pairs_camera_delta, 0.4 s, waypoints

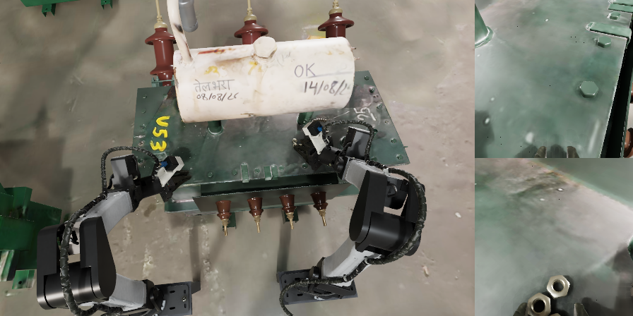R 205 -41 880, -64 -33 70, 70 -63 34, 32. L -157 54 832, 78 -22 58, 49 79 -37, 15. Camera 803, -1 -38 -92

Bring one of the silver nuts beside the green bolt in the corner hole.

R: position x=+5 y=+3 z=-1 rotation rx=+0.0 ry=-0.1 rz=-0.1 grip=-14 | L: position x=-8 y=+3 z=+2 rotation rx=-1.5 ry=-0.7 rz=-1.8 grip=-15
